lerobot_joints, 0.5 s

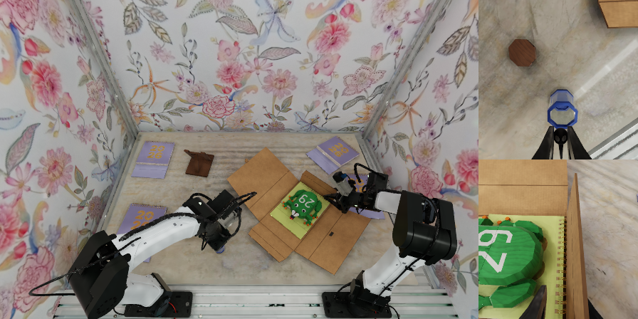R joints -18 101 46 -7 -47 -53, 371 -293 50, 53 61 -59, 74 -67 -2, 26. L joints -44 78 51 -53 0 1, 180 130 80, 13 -11 -99, -71 -71 -1, 13. Camera -136 65 878, 64 -1 -77, 0 -100 1
{"right_j1.pos": -17.7, "right_j2.pos": 100.6, "right_j3.pos": 46.4, "right_j4.pos": -7.2, "right_j5.pos": -47.4, "right_j6.pos": -52.7, "right_grip.pos": 28, "left_j1.pos": -43.7, "left_j2.pos": 77.8, "left_j3.pos": 50.7, "left_j4.pos": -53.3, "left_j5.pos": -0.2, "left_j6.pos": 1.0, "left_grip.pos": 14}

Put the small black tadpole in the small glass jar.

{"right_j1.pos": -17.7, "right_j2.pos": 100.6, "right_j3.pos": 46.4, "right_j4.pos": -7.2, "right_j5.pos": -47.4, "right_j6.pos": -52.7, "right_grip.pos": 28, "left_j1.pos": -44.4, "left_j2.pos": 78.5, "left_j3.pos": 47.9, "left_j4.pos": -49.6, "left_j5.pos": -0.4, "left_j6.pos": 0.0, "left_grip.pos": 8}
